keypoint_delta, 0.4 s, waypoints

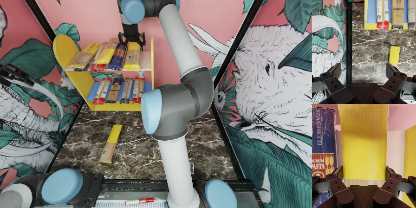R -124 336 682, 0 99 17, 100 0 0, 74. L -524 311 350, 0 97 26, 100 0 -1, 85. Camera 798, 1 77 63, 100 -1 0

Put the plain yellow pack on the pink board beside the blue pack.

R501501503539501499460501498 L499500501497501498506501498
